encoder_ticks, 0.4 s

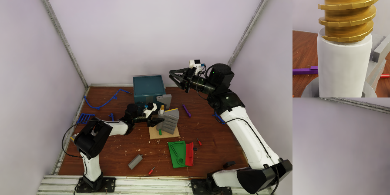R joints 17 80 92 -16 -41 75, 361 -73 474, 52 85 -5, 15 -15 -98, 20. L joints -32 107 52 50 48 2, 338 -44 174, 18 -98 -7, -98 -19 6, 63. Camera -110 35 874, 64 1 -77, 2 -100 0
2239,2956,3093,1862,1584,2900,20,1680,3270,2637,2615,2598,2067,63

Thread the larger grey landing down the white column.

2239,2956,3093,1862,1584,2900,20,1680,3259,2636,2645,2598,2068,64
